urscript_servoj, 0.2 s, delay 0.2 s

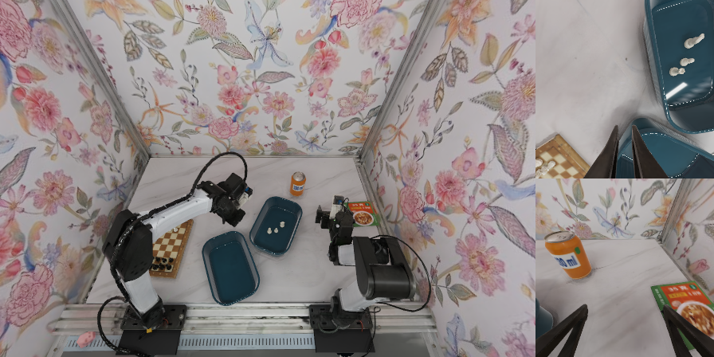R joints -2 89 16 53 4 -1, 369 -328 89, 94 -10 -34, -9 -99 4, 95. L joints -38 105 82 -52 0 0, 314 56 103, 21 -16 -96, -62 -78 0, 18. Camera -120 -60 882, 63 -1 -77, 0 -100 1
servoj([-0.0350, 1.5451, 0.2726, 0.9188, 0.0672, -0.0100]) # right
rq_move(0) # right
servoj([-0.6667, 1.8304, 1.4289, -0.9034, -0.0006, 0.0023]) # left
rq_move(207) # left

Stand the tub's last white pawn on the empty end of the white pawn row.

servoj([-0.8000, 1.9787, 1.6645, -0.9340, 0.0063, 0.0011]) # left
rq_move(208) # left
